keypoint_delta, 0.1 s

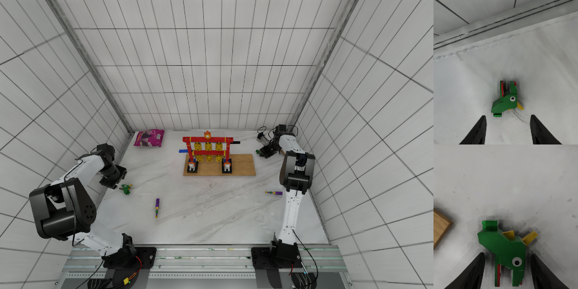R 294 778 578, -23 92 32, 81 -1 59, 51. L -506 719 351, -20 98 6, 27 0 96, 51. Camera 794, -1 77 64, 100 1 0

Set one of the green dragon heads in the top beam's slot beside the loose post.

R500500500504500502496500497 L500500500501500504499500496
